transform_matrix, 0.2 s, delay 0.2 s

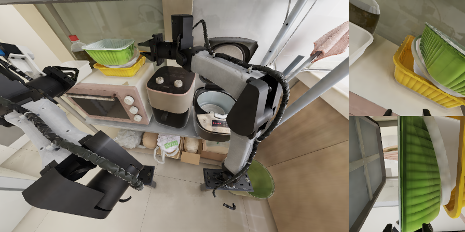R 394 167 430, 28 96 -1, -6 1 -100, 28. L 260 405 392, 100 3 -6, 6 -88 48, 28. Camera -81 1 557, 64 5 -76, 5 -100 -3
right matrix: 0.958 -0.060 0.281 0.394 -0.281 0.009 0.960 0.167 -0.060 -0.998 -0.009 0.430; gripper: 0.028
left matrix: 0.038 0.057 0.998 0.260 0.481 -0.876 0.032 0.405 0.876 0.479 -0.061 0.392; gripper: 0.028

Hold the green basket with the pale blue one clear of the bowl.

right matrix: 0.962 -0.060 0.266 0.401 -0.264 0.046 0.964 0.205 -0.070 -0.997 0.028 0.437
left matrix: 0.038 0.057 0.998 0.260 0.483 -0.875 0.032 0.405 0.875 0.480 -0.061 0.392
